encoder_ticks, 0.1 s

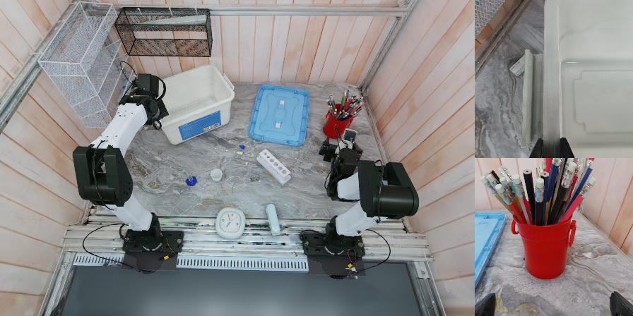R joints -4 88 11 65 13 2, 355 -367 100, 93 -28 -21, -29 -96 2, 92. L joints -2 92 77 -39 -17 -26, 421 341 176, 56 28 -78, 49 -87 3, 13. Camera -193 0 880, 52 3 -86, 2 -100 -1
2004,3048,2175,2783,2194,2067,92,2025,3096,2921,1605,1850,1751,13

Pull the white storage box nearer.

2004,3048,2175,2783,2194,2067,92,2029,3092,2915,1590,1823,1741,0
